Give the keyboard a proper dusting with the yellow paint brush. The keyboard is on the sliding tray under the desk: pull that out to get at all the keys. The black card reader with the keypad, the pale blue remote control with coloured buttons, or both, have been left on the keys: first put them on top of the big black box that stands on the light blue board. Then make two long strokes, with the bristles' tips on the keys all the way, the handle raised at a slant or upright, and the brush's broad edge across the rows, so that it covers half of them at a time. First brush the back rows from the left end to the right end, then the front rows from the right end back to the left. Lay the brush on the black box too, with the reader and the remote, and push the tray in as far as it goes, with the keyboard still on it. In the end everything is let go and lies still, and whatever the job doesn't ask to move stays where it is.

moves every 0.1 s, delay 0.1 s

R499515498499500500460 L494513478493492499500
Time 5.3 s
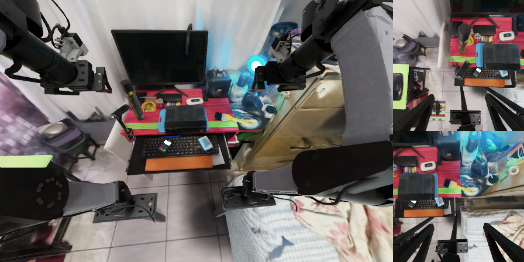C552 R567566344496587549600500508092 L428566333495587550599499512092

R497530496499500500460 L489527457486485498500
R496552492498499500462 L483538442483479496500
R494558493501499499481 L481538435484477495500
R493561495504499499490 L479538435486477495500
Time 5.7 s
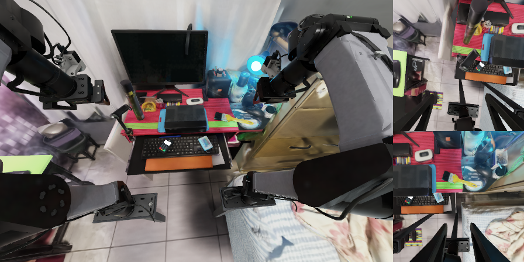C552 R566584339495592540600502508034 L424576320492593536596498528092

R493560500505499498500 L480539437487478495500
R494561503506499498500 L482540438487481495500
R495563505506500498500 L485539439487484496500
R495566504507500499500 L490528452490490497500
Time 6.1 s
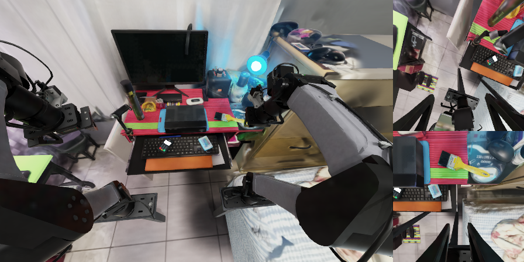C552 R563606335494593536599502510034 L416588304490597523586497550092

R495567505507500499500 L495519465492495498500
R495566506508501499500 L499510478495499499500
R495564509508501498500 L501508483496501500500
R496561514508501499500 L502505487
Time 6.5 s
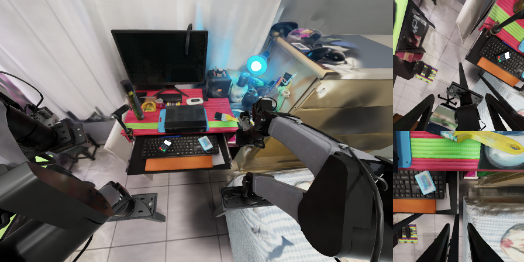C552 R561632330494594533599503512034 L413595294491598516581498559092

R497558518508501499500 L502503489
R499551524510502499500 L502501492
R500547529512501499500 L502500494
R500533530512502499500 L502500495
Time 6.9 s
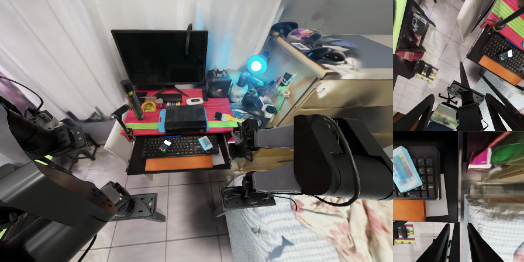C552 R560655327494595529599503512034 L413596292491599514581499558092

R501520530513501499500 L502500495
R501507528513501499500 L502500495
R500504521510501499500 L502500495
R499503511506501499500 L502500496
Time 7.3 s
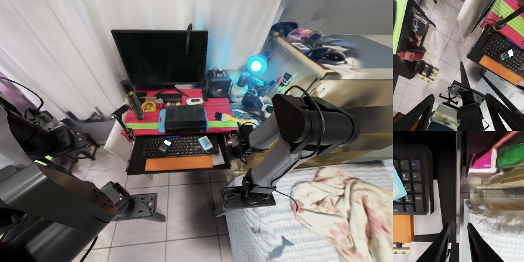C552 R560664333494593536599502512034 L413596291491598515582499557092

R499503506503501499500 L502500497
R499502502 L502500498
R500502500 L502501499
R499502499
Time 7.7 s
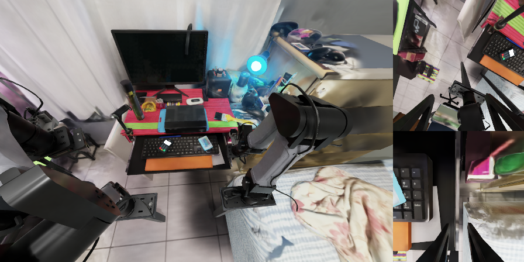C552 R560664336495592540599501512034 L413596291490598515582500557092

R499502498
R499502498
R499502498
R500502498
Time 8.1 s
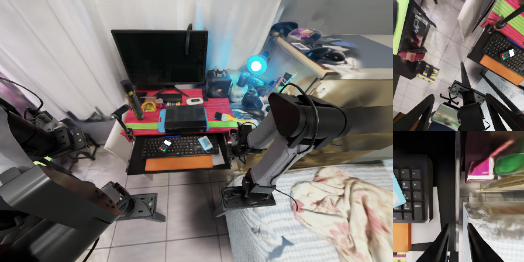C552 R560664336495592540599500511034 L413596291490598514582500557092

R500501498
hold
hold
hold
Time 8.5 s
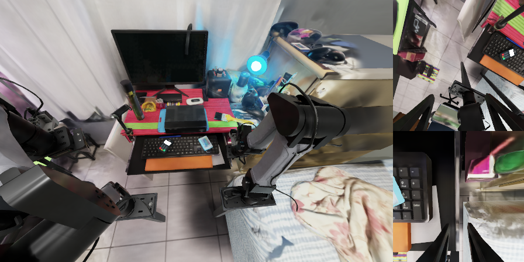C552 R560665335495592539599500511034 L413596291490598514582500557092

hold
R497487528518499503500
R494474556536497505500
R493481554538497505500
R493488545534497505500
R493499526522498504484
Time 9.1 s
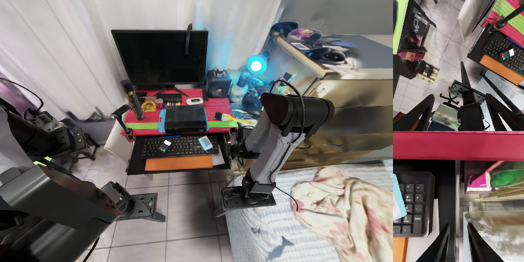C552 R559665342494583555599500511034 L414596291490598514582500557092

R493506514514498504484
R494507504506498504481
R493510495498498504489
R499511475487498501495
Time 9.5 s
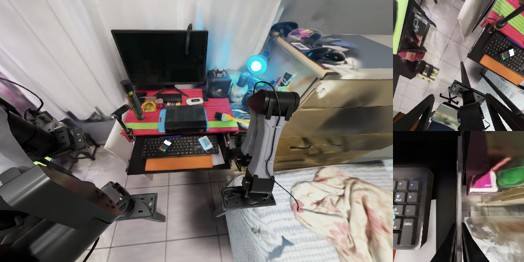C552 R558671342492579561599501511010 L414596291490599514582500557092

R502518450475499499500
R505518434468499498500
R506519419463499497500
R505518421466499497500
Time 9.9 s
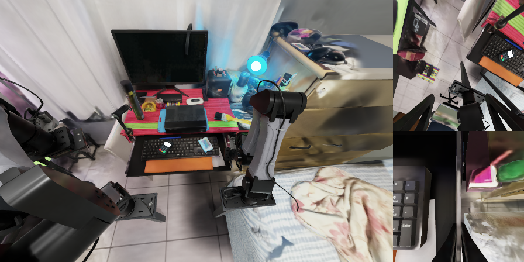C552 R559671338493584554599501511009 L414596291490599514582500557092

R503516427469498497500
R503515433471498497500
R503514435471497498500
R503511441474497498500
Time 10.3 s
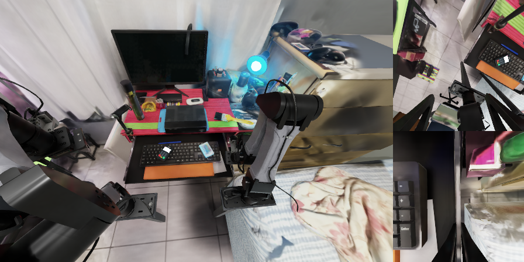C552 R560671330494590543600502509009 L414596291490599514582500557092

R503509447477497498500
R501510455481497498500
R500511463485498498500
R500510467487498499500
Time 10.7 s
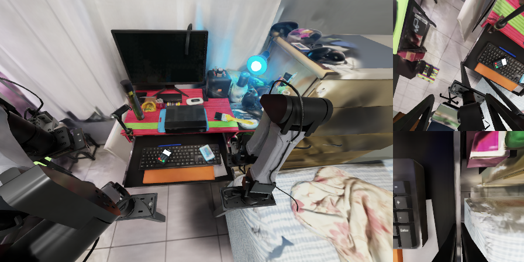C552 R560671326495593537600502509009 L414596291490599514582500557092

R501510467487499499500
R501510467487499498500
R501510467487499498500
R501510467487499499500
R501510467487498498500
R501510468487499499500
R501510468487499499500
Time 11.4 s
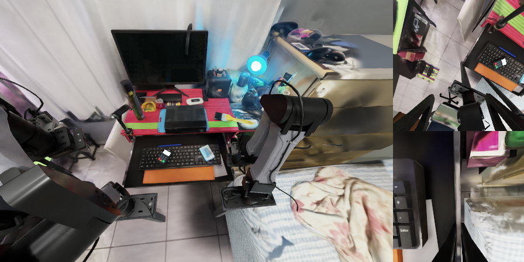C552 R560671326495593537600502509009 L414596291490599514582500557092

R501510468487499499500
R501505484493499499504
R500500500500500500500
R500498501
R499497501
R499492502
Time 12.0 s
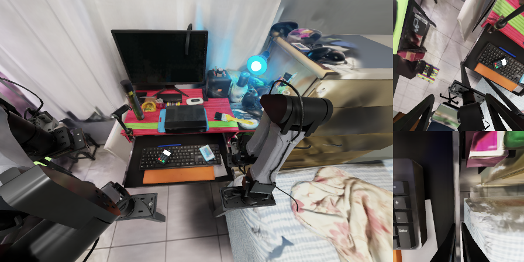C552 R561671326496593537600501509012 L414596291490599514582500557092

R498487505
R498482508
R498480511
R498477513
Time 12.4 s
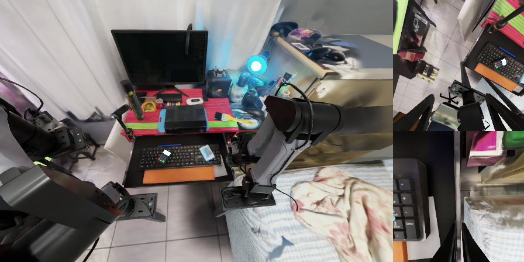C552 R560668325496593536600501510012 L414596291490599514582500557092

R498475514
R498477495491501500500
R499481475483501500500
R498479481488501500500
